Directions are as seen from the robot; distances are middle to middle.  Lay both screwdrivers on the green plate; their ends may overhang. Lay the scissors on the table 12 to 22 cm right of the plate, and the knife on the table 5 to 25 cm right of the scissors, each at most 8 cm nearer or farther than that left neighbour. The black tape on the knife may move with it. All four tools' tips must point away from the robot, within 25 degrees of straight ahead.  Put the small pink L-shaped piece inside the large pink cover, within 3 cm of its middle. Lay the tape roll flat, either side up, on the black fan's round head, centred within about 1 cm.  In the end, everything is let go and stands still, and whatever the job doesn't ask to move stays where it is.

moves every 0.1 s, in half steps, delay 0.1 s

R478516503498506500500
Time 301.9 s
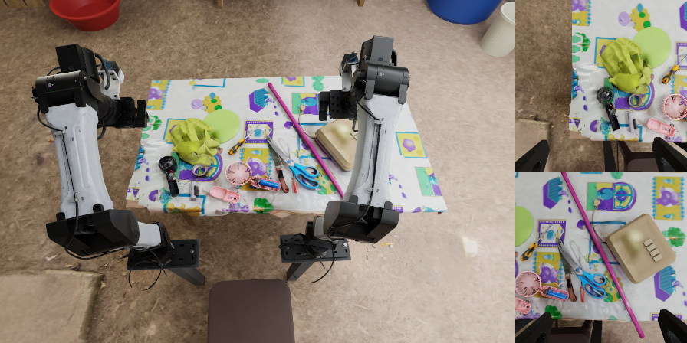C562 R555643369496588548600502505095 L419646362497588547600500506095

R458532509498510500500
R419558517496520500489
R397568525500532502489
R386576534502544502487
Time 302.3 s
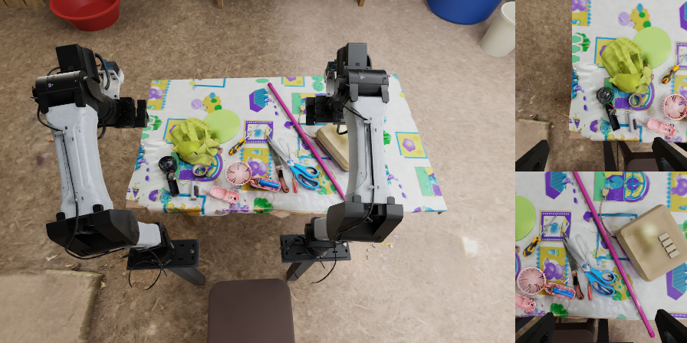C562 R542654370496591541600502505085 L419646362497588547600500506095

R387580542504554502492
R387584550504558502488
R385590552504560502492
R383592550504560502489
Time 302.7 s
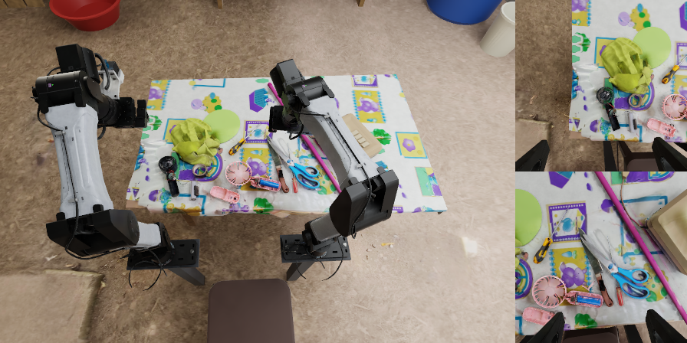C562 R520669373504593536599500488070 L419646362497588547600500506095

R381590546504560502492
R379588546506556504489
R375580549508552505493
R381582548508550505489
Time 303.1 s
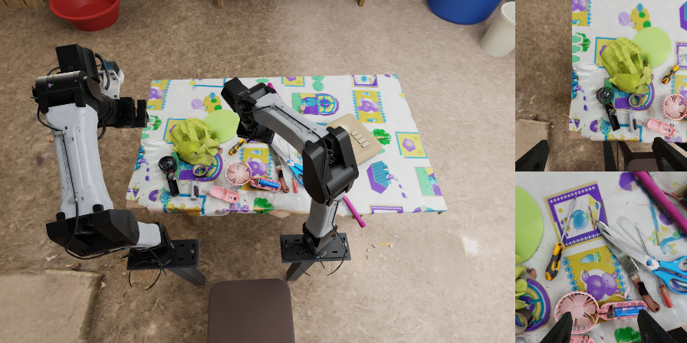C562 R499688378514594530594497467056 L419646362497588547600500506095

R387590548506548504492
R419594544504548502493
R449592540502546500500
R482568531504536500500
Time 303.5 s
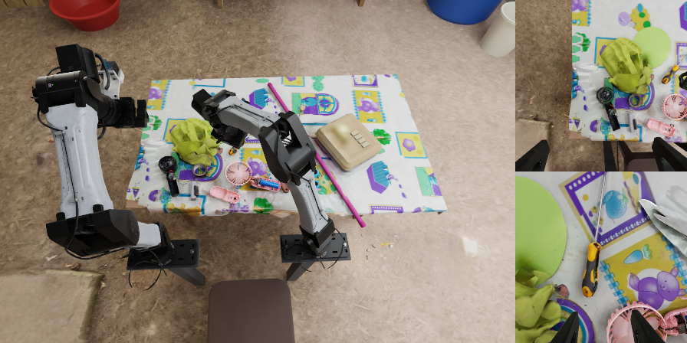C562 R482705385518595526585498448046 L419646362497588547600500506095

R498546524504526500500
R505520516504516498500
R505506512504510498500
R507504508502506496500
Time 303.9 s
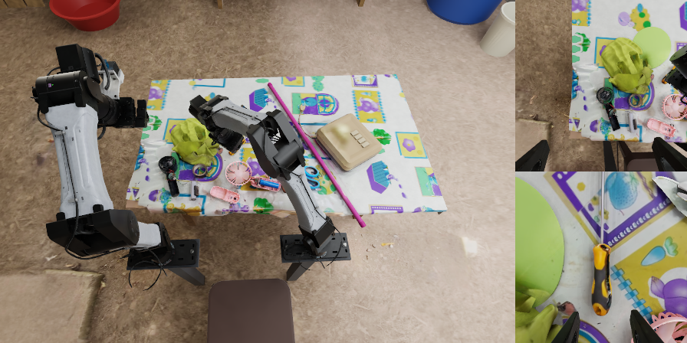C562 R481711387519595525581500441046 L419646362497588547600500506095

R507502508502504496500
R509502507502504496500
R508502505502504494500
R508502505502504494500
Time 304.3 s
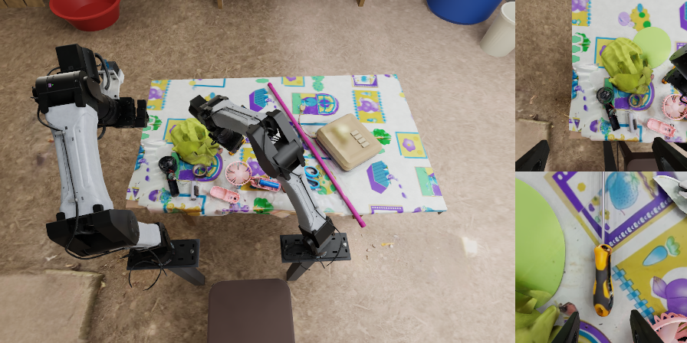C562 R480711387518595526580501440046 L419646362497588547600500506095

R508502505502504494500
R508502505502502494500
R508502505502502494500
R508502505502502494500
R510502505500502494500
R510502503500502494500
R513516513500506494500
R516528523500508494500
R518542527500506494500
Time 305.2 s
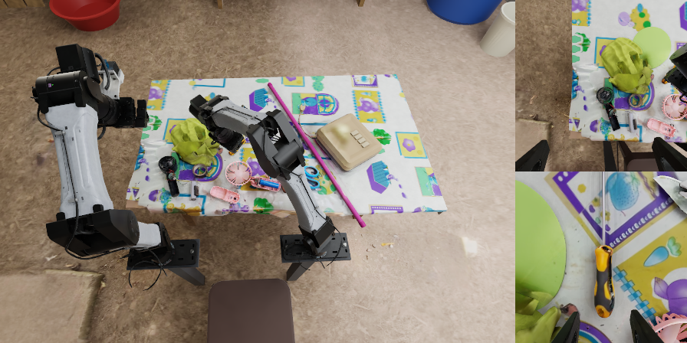C562 R481712388519595525579501439046 L419646362497588547600500506095

R520548525502506494500
R515540517502502494500
R515536511500500494500
R516534505499500492500
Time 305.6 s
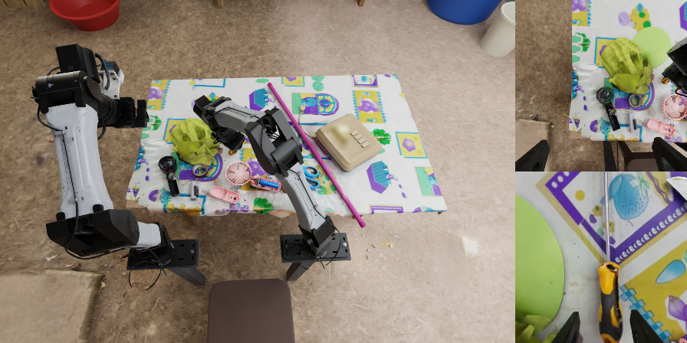C562 R482717391518595526578503437046 L419646362497588547600500506095

R518534505497500492500
R518528501497500490500
R516522499497500490500
R516518497497498490500
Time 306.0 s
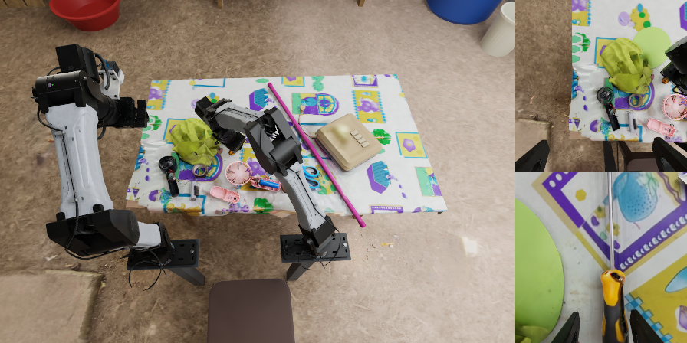C562 R482719392518595527577503437046 L419646362497588547600500506095

R516516497497498490500
R518516495495498490500
R518514495495500490500
R518516495495500490500
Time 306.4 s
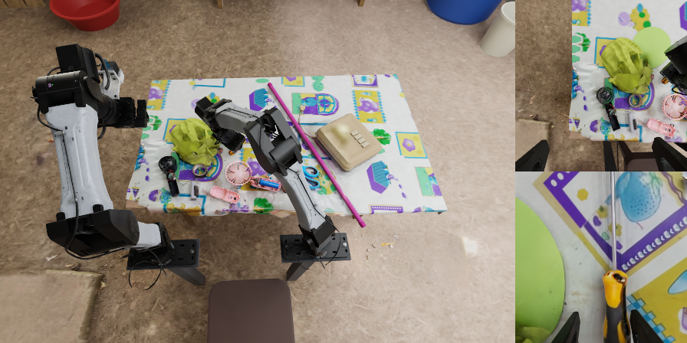C562 R482719393518595527578503437046 L419646362497588547600500506095

R518516495495500490500
R518516495495500490500
R518514495495500490500
R518514495495500490500
R516512495497500490500
R516508495497500492500
R514508495497500492500
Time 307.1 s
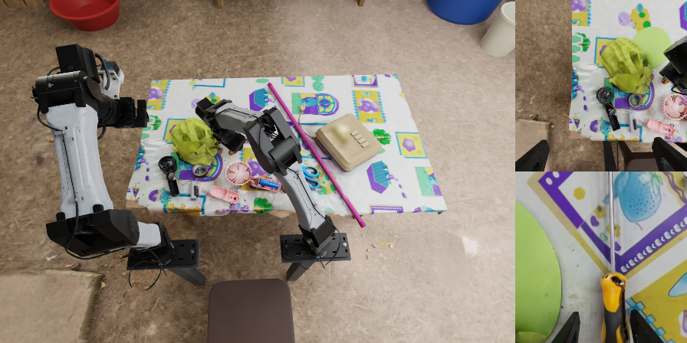C562 R482720392518595526578502437046 L419646362497588547600500506095

R514506495497500492500
R514508495497500492500
R514508495497500492500
R514508495497500492500
R514506495497500492500
R514506495497500492500
R514506495497500492500
R514506495497500492500
R514506495497500492500
R512506497500500494500
R508502497
R508502497
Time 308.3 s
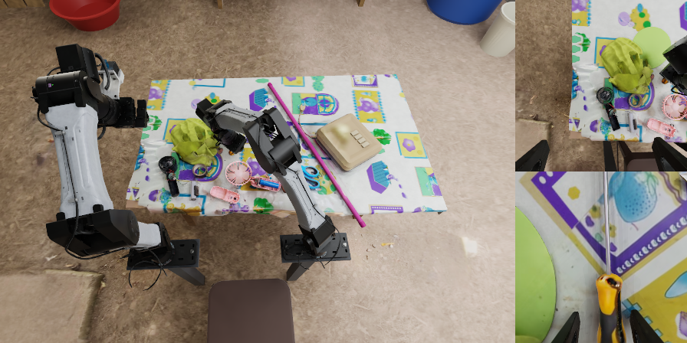C562 R483721392520595525578500437046 L419646362497588547600500506095

R506500500
R506502500
R506500500
R506500500
R506500500
R506500500
R506500500
R504500500
hold
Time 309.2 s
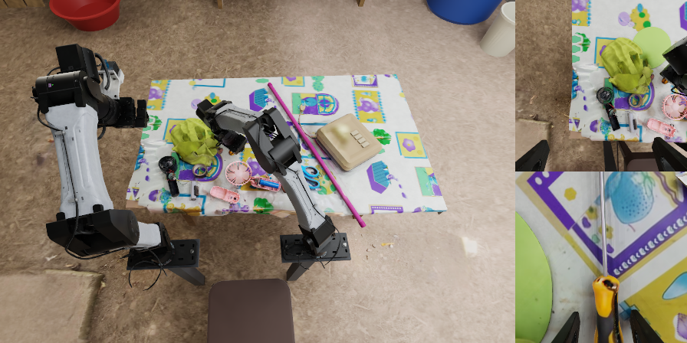C562 R484721392521594525578500437046 L419646362497588547600500506095

hold
hold
R502500500498498498460
R502500498498500498460
